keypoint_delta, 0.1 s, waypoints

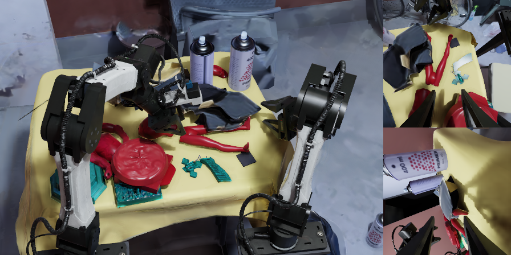R 203 1062 968, -71 35 61, 16 92 -35, 52. L -28 1007 878, 61 79 2, 6 -2 -100, 46. Camera 1125, 0 76 65, 100 0 0

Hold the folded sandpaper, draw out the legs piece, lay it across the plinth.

R502500501498503496498495501 L539504513465520493481517484
